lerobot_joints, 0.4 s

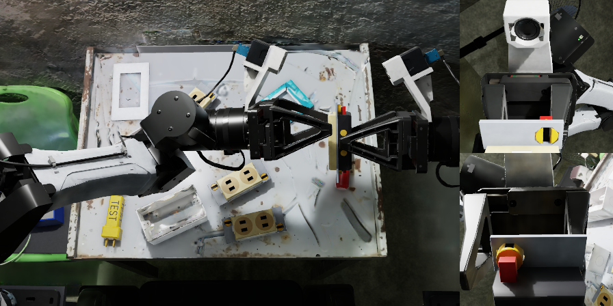R joints 24 68 37 8 -62 40, 219 -140 892, 4 98 -17, 49 -17 -86, 39. L joints -54 119 67 67 37 -68, 235 -105 905, -4 -98 20, -51 19 84, 61. Camera -1 -8 1504, 31 4 -95, 1 -100 -3
{"right_j1.pos": 24.2, "right_j2.pos": 67.7, "right_j3.pos": 37.2, "right_j4.pos": 8.3, "right_j5.pos": -61.7, "right_j6.pos": 40.1, "right_grip.pos": 41, "left_j1.pos": -54.4, "left_j2.pos": 118.8, "left_j3.pos": 66.6, "left_j4.pos": 66.6, "left_j5.pos": 36.6, "left_j6.pos": -68.3, "left_grip.pos": 65}

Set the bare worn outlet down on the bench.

{"right_j1.pos": 24.2, "right_j2.pos": 67.7, "right_j3.pos": 37.2, "right_j4.pos": 8.3, "right_j5.pos": -61.7, "right_j6.pos": 40.1, "right_grip.pos": 29, "left_j1.pos": -54.4, "left_j2.pos": 119.3, "left_j3.pos": 66.7, "left_j4.pos": 65.6, "left_j5.pos": 36.7, "left_j6.pos": -68.2, "left_grip.pos": 65}
